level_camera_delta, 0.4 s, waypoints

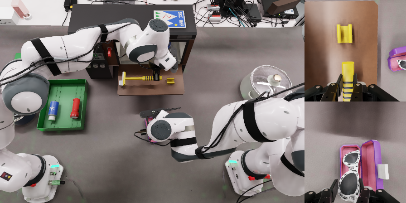R 35 943 234, -4 97 24, 98 -1 19, 43. L 44 836 490, 2 100 -3, 2 -3 -100, 22. Camera 1049, 3 92 39, 100 -3 0

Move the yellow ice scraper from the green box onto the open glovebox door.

R500500500500500500481 L506538516502498501481
